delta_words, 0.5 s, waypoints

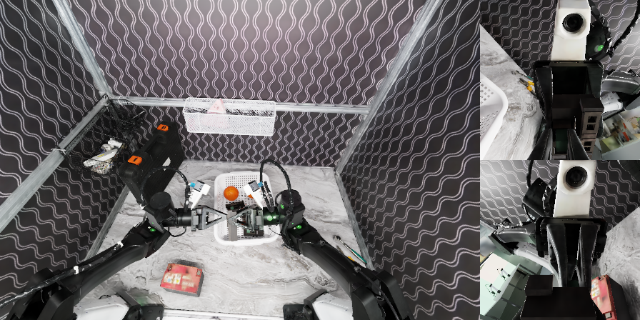R -16 582 293, -100 -1 -10, -7 78 62, 41. L -48 588 303, 100 3 3, 4 -79 -61, 15. Camera 884, 1 73 68, 100 -1 0

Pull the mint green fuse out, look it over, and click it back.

R up 1 tipaway 0 close 41 L left 2 down 1 near 2 tipaway 0 open 60
